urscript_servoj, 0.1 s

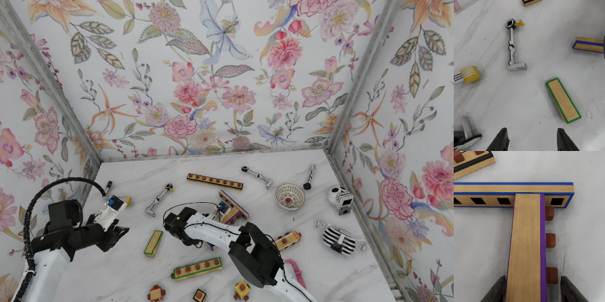R joints 54 147 124 -79 46 109, 363 -12 25, 49 -55 -68, -76 -65 -2, 49. L joints 15 72 55 -42 28 46, 314 306 164, 58 -34 -75, -60 -80 -10, 46. Camera -60 -28 866, 70 -3 -72, -6 -100 -2
servoj([0.9406, 2.5687, 2.1634, -1.3771, 0.7972, 1.9037]) # right
rq_move(119) # right
servoj([0.2592, 1.2489, 0.9598, -0.7283, 0.4910, 0.7981]) # left
rq_move(129) # left

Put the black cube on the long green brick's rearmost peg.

servoj([0.9903, 2.5412, 2.3084, -1.5440, 0.7526, 1.9598]) # right
rq_move(122) # right
